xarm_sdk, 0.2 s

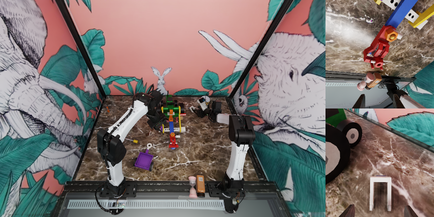R 554 -220 55, 68 55 -49, 63 -78 0, 55. L 279 57 213, -13 -45 -88, 56 -77 31, 31. Camera -118 71 880, 63 -2 -77, 0 -100 2
right.set_servo_cartesian([554.4, -219.5, 55.2, 179.6, -60.5, 39.3])
right.set_gripper_position(515)
left.set_servo_cartesian([278.6, 57.5, 213.0, 160.9, 20.6, 28.7])
left.set_gripper_position(289)

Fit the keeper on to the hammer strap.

right.set_servo_cartesian([560.3, -214.7, 48.9, 179.2, -60.8, 39.2])
right.set_gripper_position(524)
left.set_servo_cartesian([272.5, 61.9, 221.9, 163.0, 28.7, 41.0])
left.set_gripper_position(282)
